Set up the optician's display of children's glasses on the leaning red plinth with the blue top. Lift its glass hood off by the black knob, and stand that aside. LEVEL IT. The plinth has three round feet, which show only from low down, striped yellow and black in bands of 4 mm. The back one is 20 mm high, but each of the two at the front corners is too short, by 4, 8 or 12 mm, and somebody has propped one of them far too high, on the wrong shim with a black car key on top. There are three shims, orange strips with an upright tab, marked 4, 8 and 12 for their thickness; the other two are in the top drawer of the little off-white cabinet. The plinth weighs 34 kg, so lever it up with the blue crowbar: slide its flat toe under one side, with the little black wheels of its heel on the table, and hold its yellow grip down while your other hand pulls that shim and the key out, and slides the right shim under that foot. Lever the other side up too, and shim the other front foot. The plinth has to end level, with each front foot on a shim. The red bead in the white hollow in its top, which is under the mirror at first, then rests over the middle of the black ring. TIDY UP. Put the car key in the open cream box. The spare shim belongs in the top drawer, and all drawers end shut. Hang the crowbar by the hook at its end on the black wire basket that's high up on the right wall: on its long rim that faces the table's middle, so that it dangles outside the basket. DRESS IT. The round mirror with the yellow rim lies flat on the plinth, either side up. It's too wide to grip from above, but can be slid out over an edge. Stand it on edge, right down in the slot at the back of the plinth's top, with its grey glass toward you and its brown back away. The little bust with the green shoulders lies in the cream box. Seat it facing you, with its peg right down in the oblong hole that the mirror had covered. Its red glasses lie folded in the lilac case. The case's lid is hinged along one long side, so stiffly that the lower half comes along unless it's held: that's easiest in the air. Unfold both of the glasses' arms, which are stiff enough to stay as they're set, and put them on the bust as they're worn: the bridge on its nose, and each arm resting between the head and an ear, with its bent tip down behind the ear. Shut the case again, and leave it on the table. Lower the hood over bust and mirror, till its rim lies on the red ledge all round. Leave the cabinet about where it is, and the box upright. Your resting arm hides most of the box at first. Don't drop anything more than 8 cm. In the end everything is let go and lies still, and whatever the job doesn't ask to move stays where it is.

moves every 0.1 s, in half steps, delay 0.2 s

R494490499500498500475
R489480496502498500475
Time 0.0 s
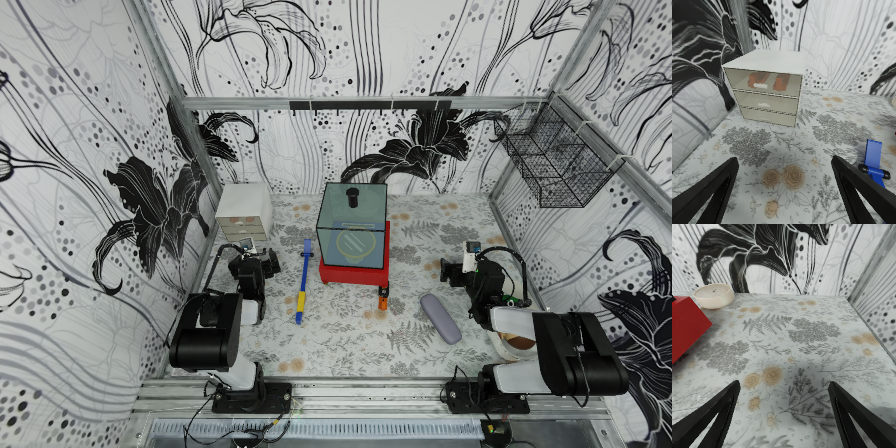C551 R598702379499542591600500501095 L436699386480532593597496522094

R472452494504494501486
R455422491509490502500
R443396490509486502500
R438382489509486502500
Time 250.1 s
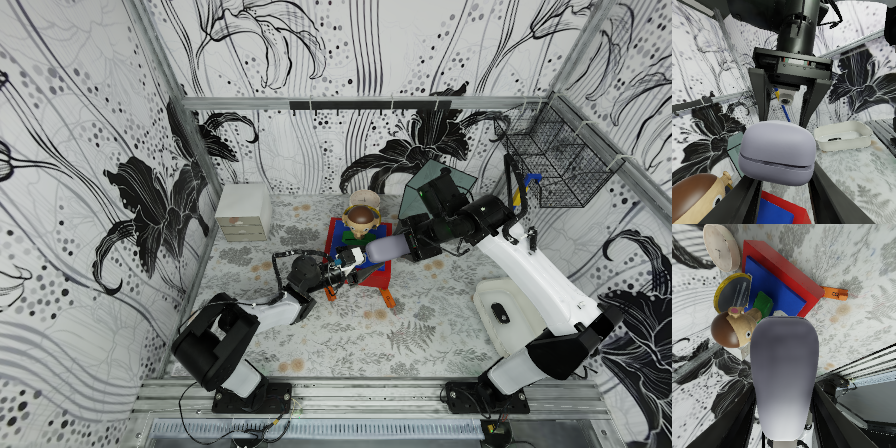C551 R541652358456585530529545415055 L531654353594484529533531411040

L499496504
L498498502
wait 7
L498498502500498500531
L498498502500498500531
L500502500500500500518
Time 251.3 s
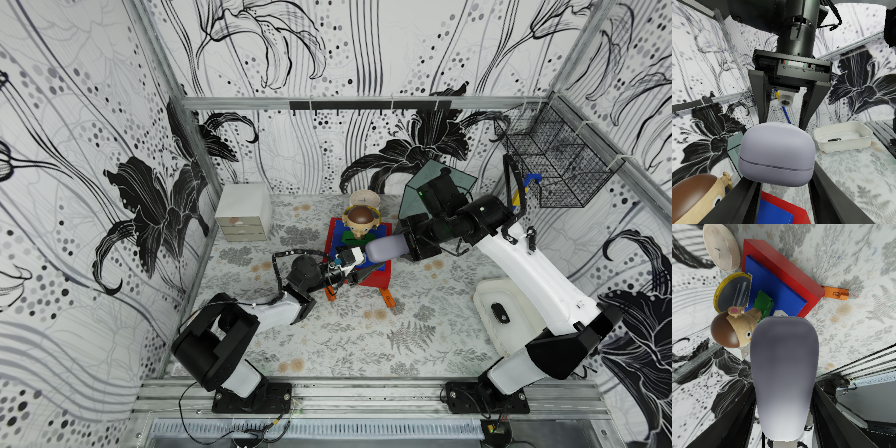C551 R541652358456585529529544415055 L531654354594483529533530411046

R495490507 L501510496
R495490507 L501510496
R495490507 L501510496
R495492507 L488514490
R497492507 L472518485
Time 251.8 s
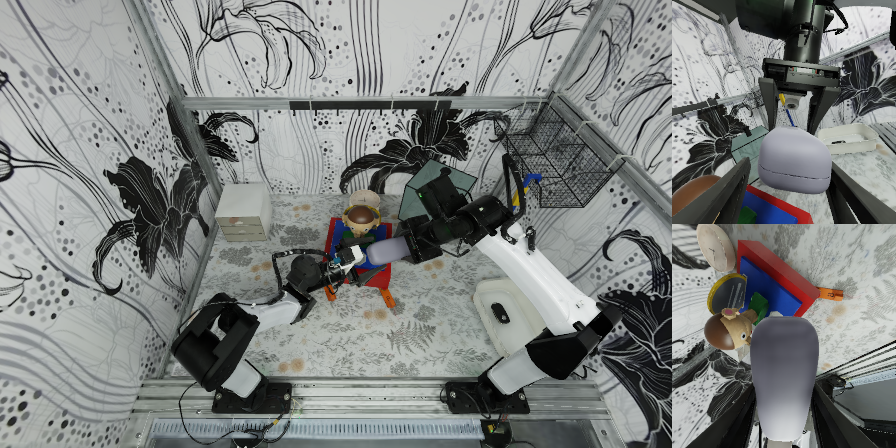C551 R542653357457586528530543415055 L531653354593482531535531412069

R492500502504498499490 L439528474495500505511
R489510496503492497490 L413540465490500510511
R474534483502478489490 L411558466470490523507
R461558471500466482490 L425576467450484533500
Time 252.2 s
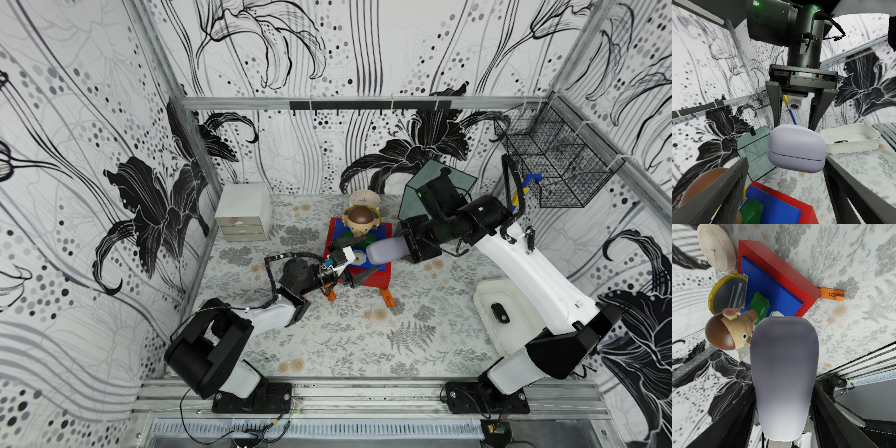C551 R541653357457586528530543415055 L524652354592480534539532413076

R447582462501452475490 L437598473432478543500
R440594460504444471490 L436630487417470553500
R438600458506440470490 L432660498404464559500
R436596460506438472490 L428664499401460562500
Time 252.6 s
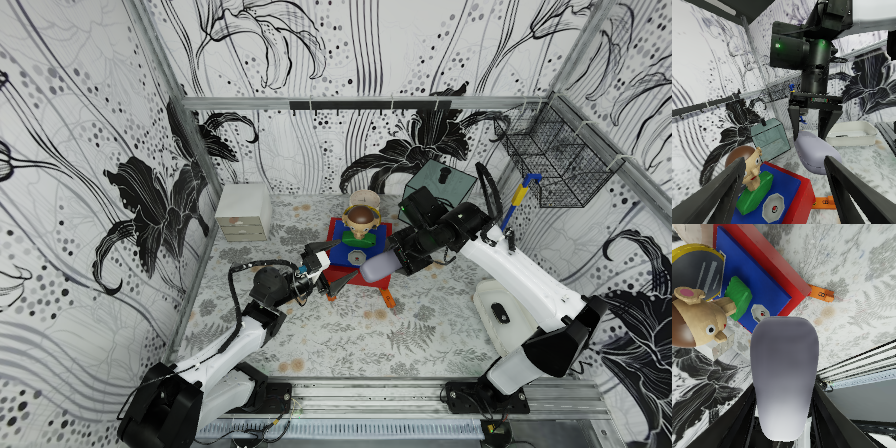C551 R536664351463591518549536421055 L510648347588487545547526416079

R439596462506438472490 L420658489402460560500
R439596464506436472490 L414652480404460559500
R441598462506436470490 L408650471406460557500
R442600459506436470490 L407642465408460557500
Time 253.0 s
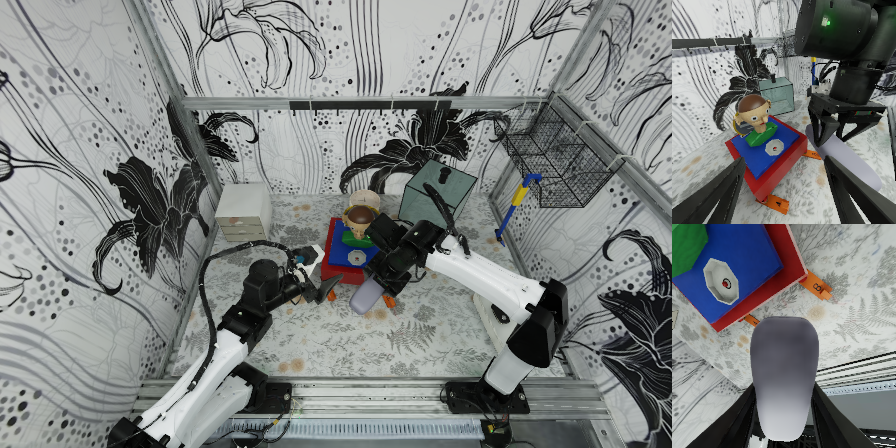C551 R526681343475597505577523441055 L499659349576523561561507421079

R444600457506436470490 L405634457409462554500
R442598457504436471490 L404624453410462550500
R453592469505448476490 L403620449410460548500
R459586482506458482490 L404610443412460546500
